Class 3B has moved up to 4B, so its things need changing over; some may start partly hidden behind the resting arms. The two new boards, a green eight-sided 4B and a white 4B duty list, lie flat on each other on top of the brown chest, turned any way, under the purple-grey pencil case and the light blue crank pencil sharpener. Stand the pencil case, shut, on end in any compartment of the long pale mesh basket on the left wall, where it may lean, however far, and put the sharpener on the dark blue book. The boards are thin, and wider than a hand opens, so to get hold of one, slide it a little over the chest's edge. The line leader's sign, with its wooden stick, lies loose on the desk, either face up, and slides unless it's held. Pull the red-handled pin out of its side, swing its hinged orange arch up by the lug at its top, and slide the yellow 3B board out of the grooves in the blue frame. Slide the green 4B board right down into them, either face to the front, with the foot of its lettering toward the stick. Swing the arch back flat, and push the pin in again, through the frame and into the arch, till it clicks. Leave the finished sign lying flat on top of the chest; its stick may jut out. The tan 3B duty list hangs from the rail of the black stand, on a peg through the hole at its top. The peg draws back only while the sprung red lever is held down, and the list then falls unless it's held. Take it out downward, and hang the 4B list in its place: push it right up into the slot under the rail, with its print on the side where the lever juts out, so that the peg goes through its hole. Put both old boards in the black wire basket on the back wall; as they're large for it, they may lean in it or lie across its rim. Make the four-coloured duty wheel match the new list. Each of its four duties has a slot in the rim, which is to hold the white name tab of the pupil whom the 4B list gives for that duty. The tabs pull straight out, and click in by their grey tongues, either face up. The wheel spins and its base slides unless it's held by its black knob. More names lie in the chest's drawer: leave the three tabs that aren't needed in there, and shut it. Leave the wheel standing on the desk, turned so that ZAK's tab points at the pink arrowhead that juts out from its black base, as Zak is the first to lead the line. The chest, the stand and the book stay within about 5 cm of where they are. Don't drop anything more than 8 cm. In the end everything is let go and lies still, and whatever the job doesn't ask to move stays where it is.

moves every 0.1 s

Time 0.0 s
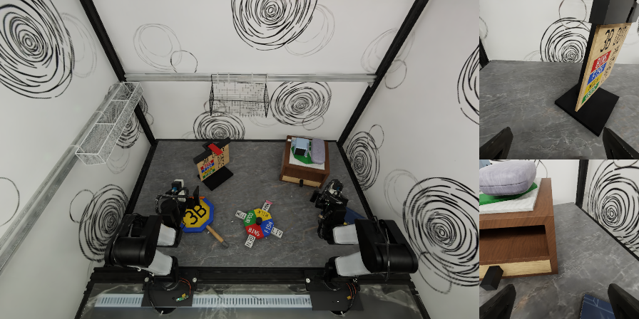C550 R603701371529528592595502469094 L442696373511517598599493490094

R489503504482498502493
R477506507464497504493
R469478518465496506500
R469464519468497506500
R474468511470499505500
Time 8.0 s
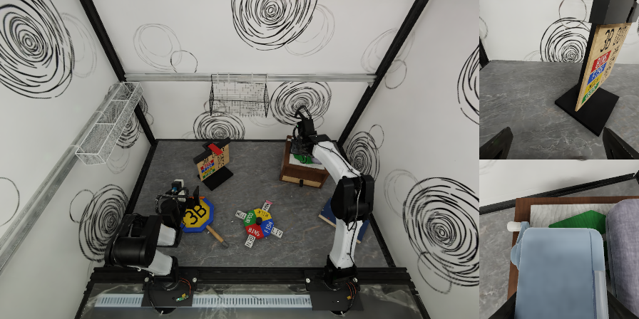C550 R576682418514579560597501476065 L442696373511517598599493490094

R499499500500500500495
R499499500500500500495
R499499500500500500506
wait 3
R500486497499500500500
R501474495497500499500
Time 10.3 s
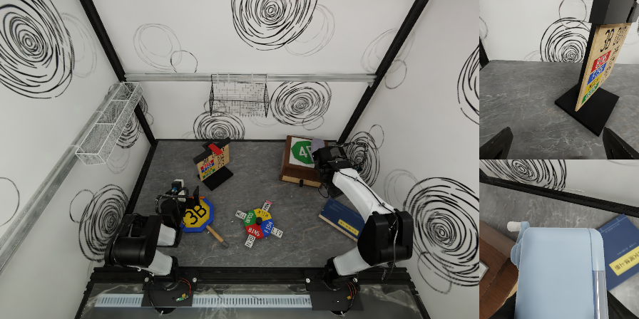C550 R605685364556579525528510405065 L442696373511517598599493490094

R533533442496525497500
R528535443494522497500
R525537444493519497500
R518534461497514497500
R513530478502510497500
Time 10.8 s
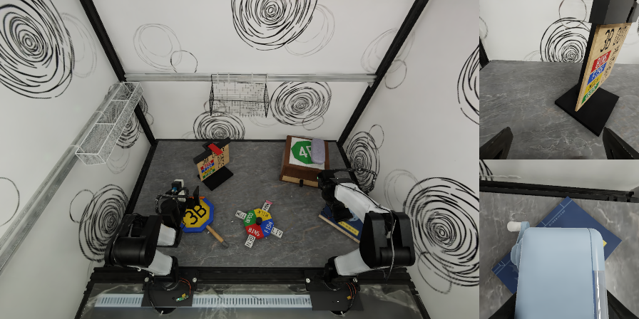C550 R613704344559581501506497400065 L442696373511517598599493490094

R508524491504506496500
R506524495503504496500
R506520496501503496500
R506516496501503496500
R505506497502502496500
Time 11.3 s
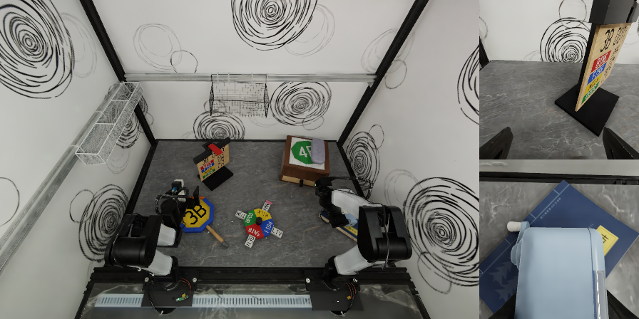C550 R614714343559581501503499400065 L442696373511517598599493490094

R505500496501502496500
R505497495500502496500
R505497493499502497500
R505497492499502496500
R505497492499501496500
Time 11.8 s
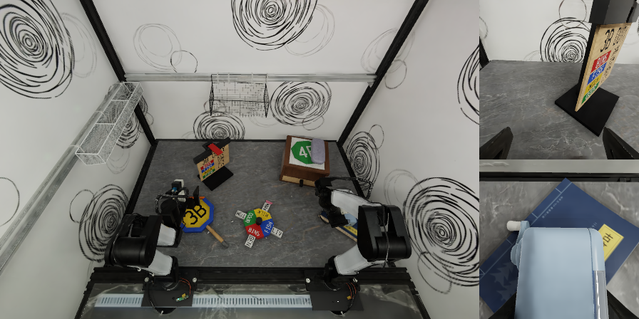C550 R614714344559581502502501400065 L442696373511517598599493490094

R505497492498501496500
R506497491498502496500
R506497491498502496500
R505497491498501496500
R505497491498501497500
R505497491498501497500
R505497491498501496500
R505497491498501496500
R505497491498502496500
R505497491498501496500
R505497491498501496500
R506497491498502496500
R506497491498502496500
R505497491498501497500
R505497491498501497500
R505497491498501496500
R505497491498502496500
R505497491498501497500
R505497491498501497500
R505495491498501496530
R505493491498501496530
R505493491498502496519
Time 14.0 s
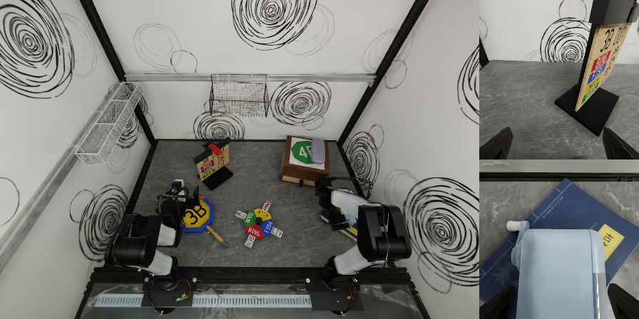C550 R614714344559581502502501400093 L442696373511517598599493490094

R505493492499501497500
R501475487496501496500
R497456482493501496500
R493441492497500497500
R490435501501498497500
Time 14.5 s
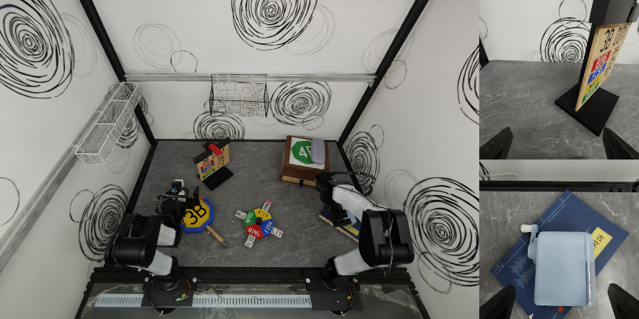C550 R611704346559581504503502400094 L442696373511517598599493490094

R489441514496485498500
R489447523490472498500
R487453535488462500500
R484459542488456501500
R481464547489453502500
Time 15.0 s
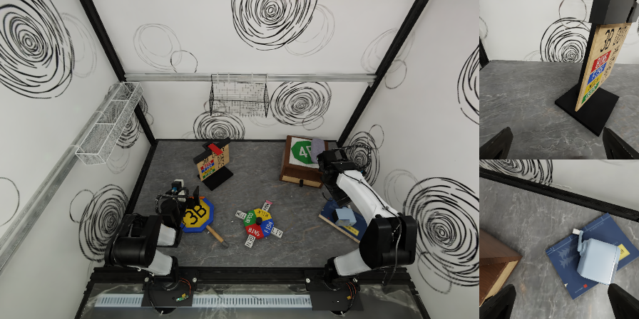C550 R606683362552582522537502407094 L442696373511517598599493490094

R479467550491452503500
R478468556496452502500
R479468559500452500500
R479475563503452497500
R479479566505452495500
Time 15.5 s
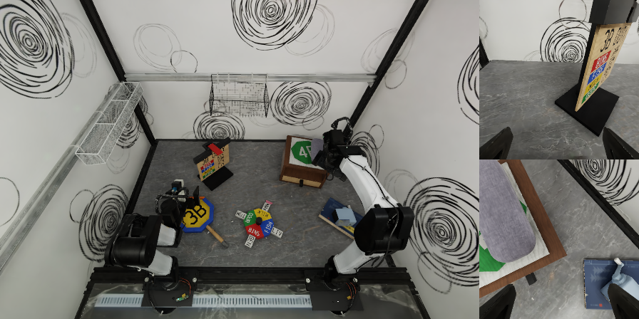C550 R599673385531584544581501442094 L442696373511517598599493490094

R481485568507457494500
R483486568509461495500
R488487547508473496500
R493487527507483498500
R496487510505491499500
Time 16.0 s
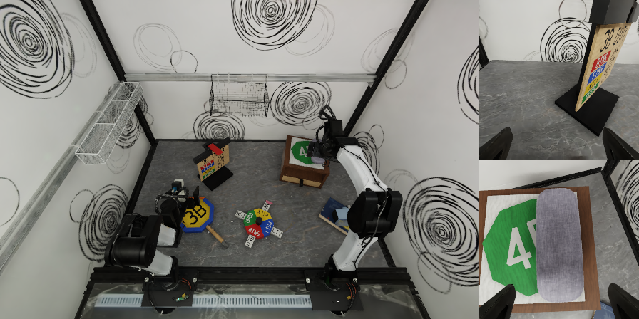C550 R594673403515581556597500475094 L442696373511517598599493490094

R498487505505495499500
R500488504504498500500
R501488504504499500500
R501488503504499500500
R501488503504499500500
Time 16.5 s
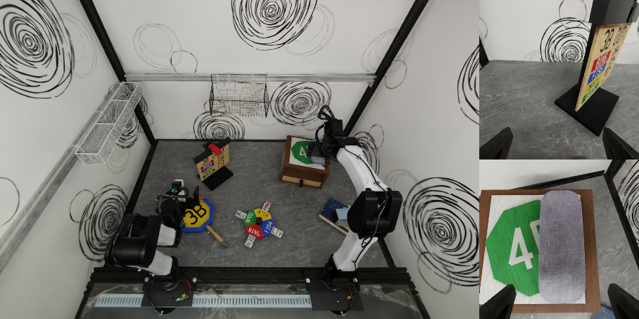C550 R594673404514581557597499477094 L442696373511517598599493490094

R501488503504500500500
R501488503504500500500
R501488503504500500500
R501488503504500500500
R501488503504500501500
R501488503504500501500
R501488503504500500500
R501488503504500500500
R501488503504500500500
R501488503504500500500
R501488503504500501500
R501488503504500501500
R501488503504500501500
R501488503504500500500
R501488503504500500500
R501489503504500500500
R501489502504500500500
R501490502503500500500
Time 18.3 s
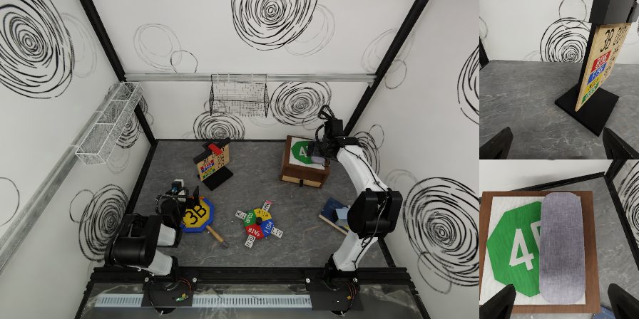C550 R594672404514581558597499477094 L442696373511517598599493490094

R501490502503500500500
R501490502503500500500
R501491501
R501491501
R501491501
R502499504503500500495
R502507508504499500495
R503516508503499500494
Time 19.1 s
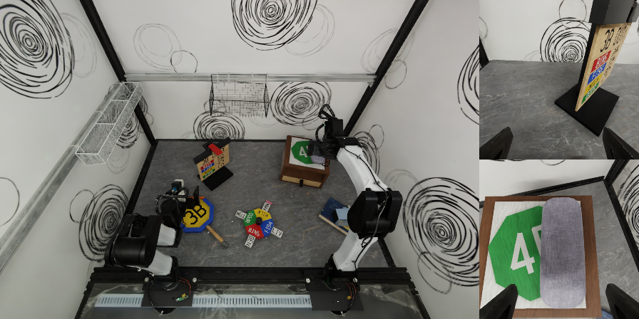C550 R594672405514579559597500477089 L442696373511517598599493490094

R503523506
R502520504
R502517505
R502515505
R502514505
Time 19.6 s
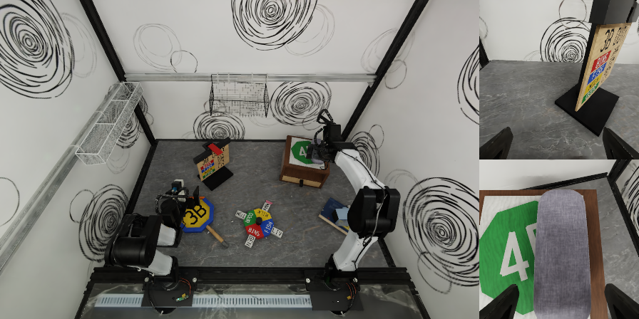C550 R595678407514579560597500477087 L442696373511517598599493490094

R502512504
R501512503
R501513502
R501515502
R501516502
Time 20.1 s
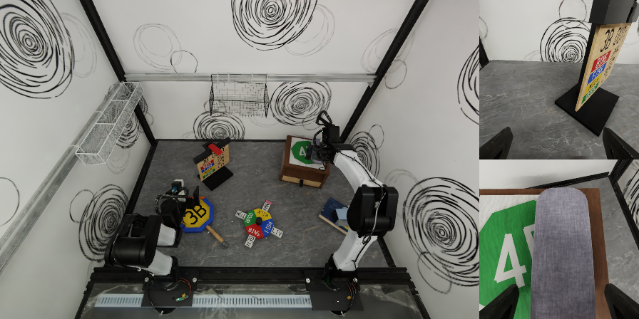C550 R595681408514578561597500477087 L442696373511517598599493490094

R501513501
R501509500
R501506499
R501506499
R501506499
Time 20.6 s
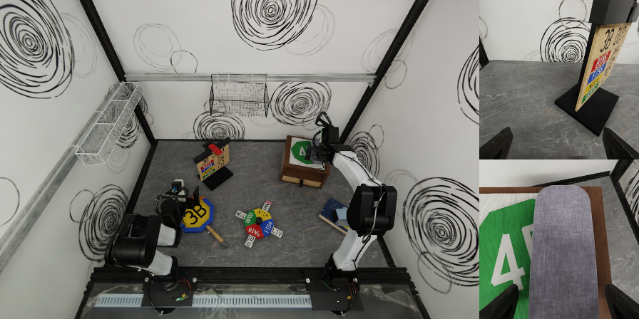C550 R595682408514578561597500478087 L442696373511517598599493490094

R501506499
R501506499
R501506499
R501506499
R501506499
R501506499
R501506498
R501506498
R500503499
hold
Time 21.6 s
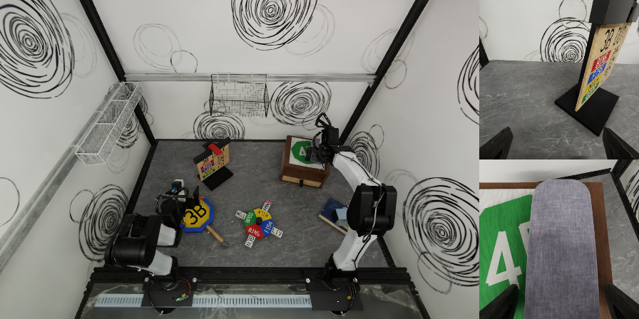C550 R595684408514579560597500478087 L442696373511517598599493490094

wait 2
R500500500500500500495
R500501500499500500495
R500501500499500500490
R500500500499500500490
R500499500500500500490
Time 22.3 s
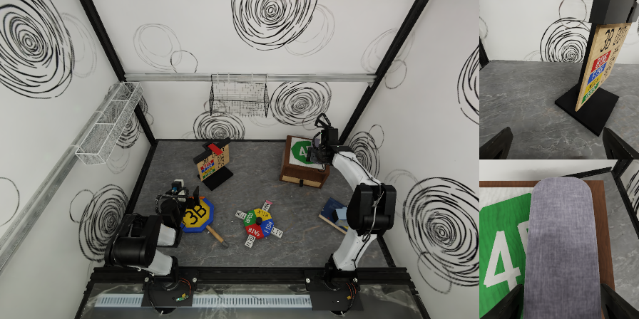C550 R595685408514579560597500478073 L442696373511517598599493490094

R500497500500500500490
R500497500500500500490
R500497500500500500490
R500497500500500500490
R500497500500500500495
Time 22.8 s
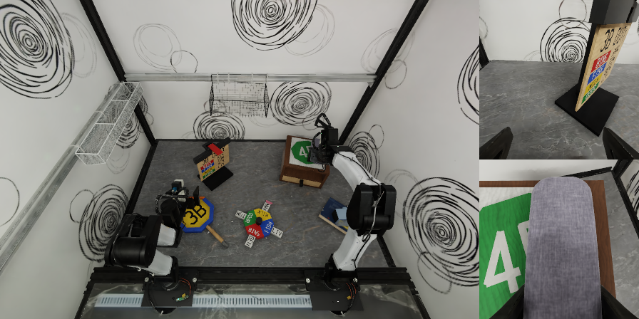C550 R595685408514579560597500478063 L442696373511517598599493490094

R500497500500500500495
R500497500500500500495
R500497500500500500505
R500497500
R500498500
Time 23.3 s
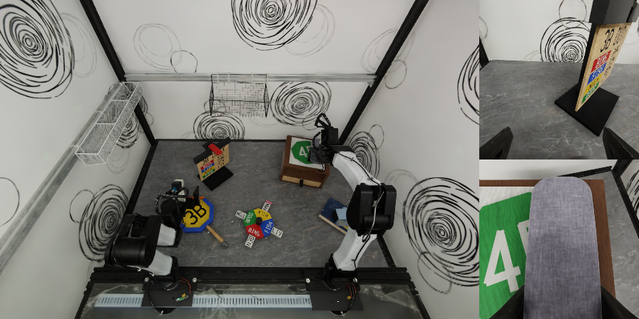C550 R595685408514579559597500478063 L442696373511517598599493490094

R500485498
R500473496499500500500
R491459497501498503500
R482451498504496505500
R458461491503490513500 L509485502499504483500
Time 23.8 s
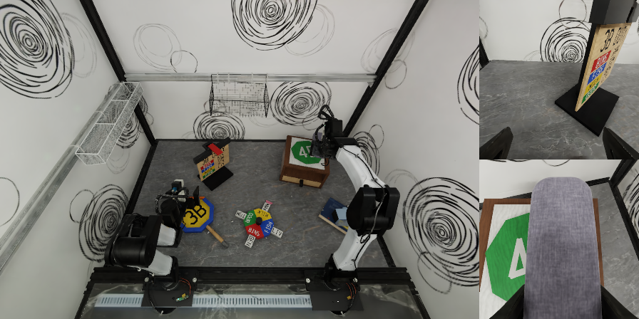C550 R593673408510579561598503480063 L442696373511517598599492490094

R439470483503485519500 L517470504498507466500
R422473477502480524500 L522449505500510457500
R417467474503479526500 L524438506502512454500
R420465472503479527500 L524443502499515454500
R422466471501480528500 L524447500497516455500
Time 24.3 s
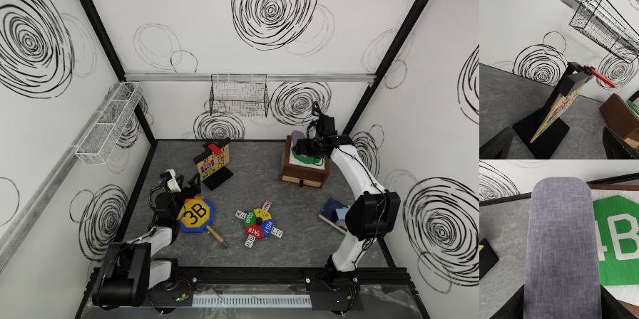C550 R567667403476577559596528503063 L449673374526500597583448478094

R423466469499479528500 L524447498496518455500
R423465468498478529500 L524443497496518455500
R424460467497478529500 L524442497496519455500
R424454467498478529500 L524441497497520456500
R425452467497477529500 L524441497498521456500
